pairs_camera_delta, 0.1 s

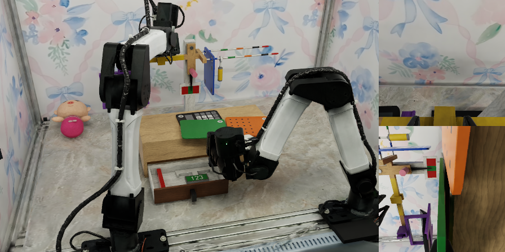R 68 28 1109, -21 -43 87, -1 90 44, 4. L -96 -253 1222, -18 -10 98, 98 -14 16, 37. Camera 701, 0 -87 -49

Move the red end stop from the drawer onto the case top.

R: position x=+4 y=-14 z=-12 rotation rx=-0.4 ry=+1.0 rz=-3.1 grip=-4 | L: position x=+6 y=+17 z=+3 rotation rx=-2.5 ry=-0.8 rz=+0.7 grip=+1
